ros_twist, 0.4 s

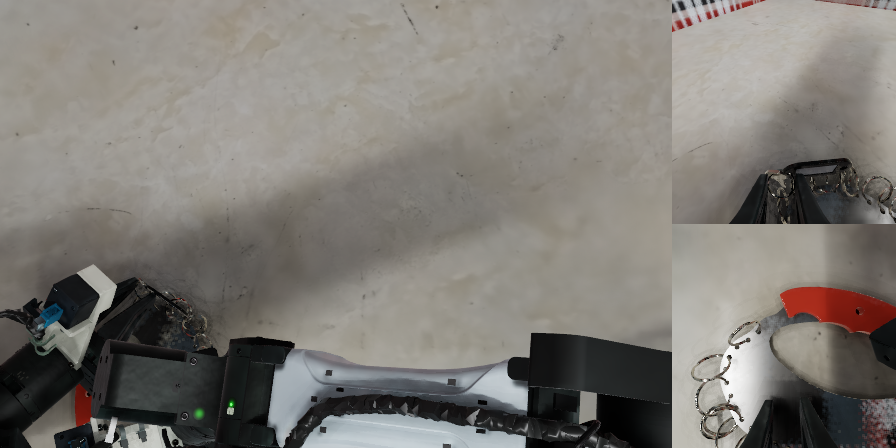R 189 165 19, 2 48 -88, 100 -2 1, 20. L 314 160 37, 45 -80 -39, -87 -50 1, 20. Camera 142 7 773, 23 -7 -97, -32 -95 -1

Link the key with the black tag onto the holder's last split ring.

right_twist: {linear: {x: 0.000, y: 0.000, z: 0.000}, angular: {x: 0.00, y: 0.00, z: 0.01}}
right_gripper: {position: 0.021}
left_twist: {linear: {x: -0.001, y: -0.002, z: -0.010}, angular: {x: 0.00, y: 0.00, z: 0.00}}
left_gripper: {position: 0.000}
